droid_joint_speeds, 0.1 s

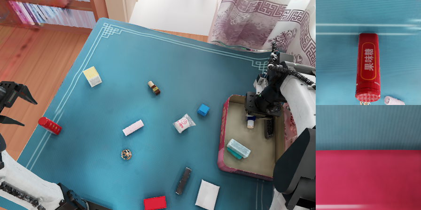R joints 3 135 111 -67 0 -2, 452 -207 31, -1 0 -100, 9 -100 0, 26. L joints 55 113 97 -92 13 -34, 204 456 131, 2 -37 -93, 100 2 1, 67. Camera 94 18 699, 40 13 -91, 30 -95 0

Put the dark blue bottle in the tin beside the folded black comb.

[0.00, 0.00, -0.01, 0.01, 0.00, 0.00, 0.79, 0.00, 0.00, 0.00, 0.00, 0.00, 0.00, 0.28]
